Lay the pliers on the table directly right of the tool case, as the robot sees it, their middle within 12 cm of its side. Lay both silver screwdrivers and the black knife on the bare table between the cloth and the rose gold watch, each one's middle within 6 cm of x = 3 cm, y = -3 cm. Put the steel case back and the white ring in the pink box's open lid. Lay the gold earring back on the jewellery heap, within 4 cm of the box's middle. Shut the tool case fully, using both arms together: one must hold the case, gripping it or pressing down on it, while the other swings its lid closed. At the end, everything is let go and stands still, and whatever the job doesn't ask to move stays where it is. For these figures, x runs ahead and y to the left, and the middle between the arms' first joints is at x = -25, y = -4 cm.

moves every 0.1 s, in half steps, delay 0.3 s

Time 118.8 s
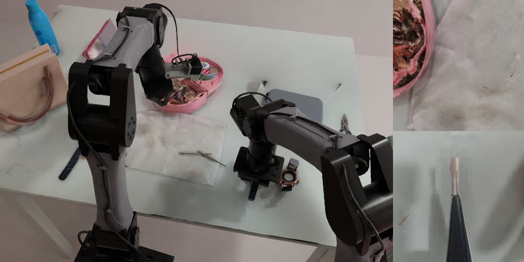C554 R535704354501600497595498470017 L475683404512599505531501405021

R500536506500494500507
R501536502498494499500
R502536499498494499500
R501530498498494499500
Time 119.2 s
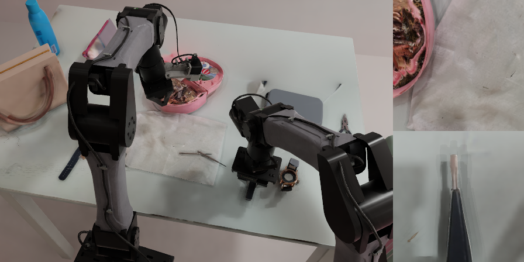C554 R534706357500600501596500471024 L475683404512599505531501405021

R502518499
R499506504
hold
hold
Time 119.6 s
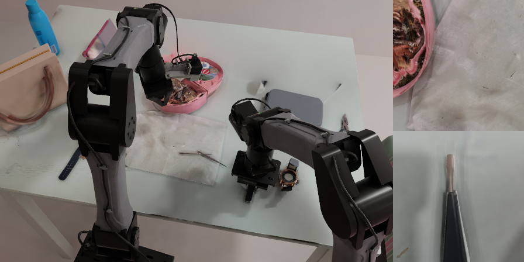C554 R534710356500600499596499473024 L475683404512599505531501405021

hold
hold
R502482499
R500464500
